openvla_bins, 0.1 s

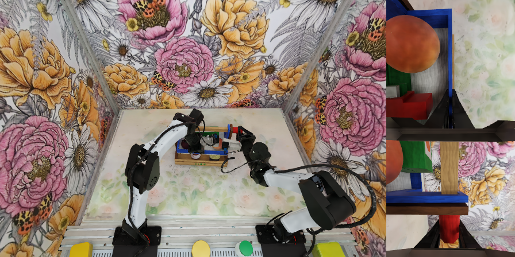R 225 8 861, -20 -76 61, 0 -63 -78, 30. L 45 115 882, 42 61 68, -5 76 -65, 5. Camera 889, 0 -63 -78

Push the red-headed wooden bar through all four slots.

127 127 128 128 129 129 0 127 130 129 125 127 129 49
